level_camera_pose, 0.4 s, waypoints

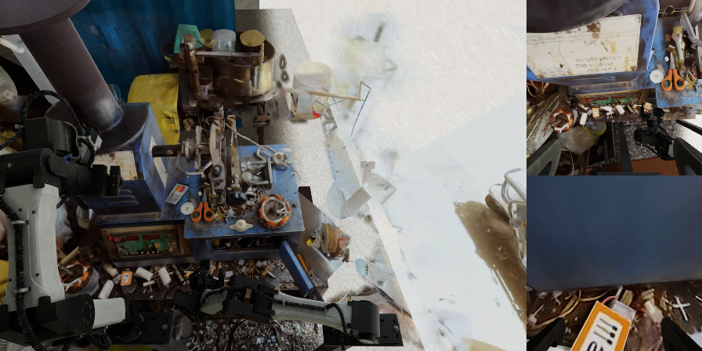R -187 1196 382, 2 48 88, 100 -1 -2, 79. L -380 631 411, 1 88 47, 100 -1 0, 94. Camera 933, 1 82 57, 100 -2 0
R453799345502548588600499498079 L405658353501588547600499500094

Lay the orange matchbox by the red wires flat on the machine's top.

R453800345503549587600499498065
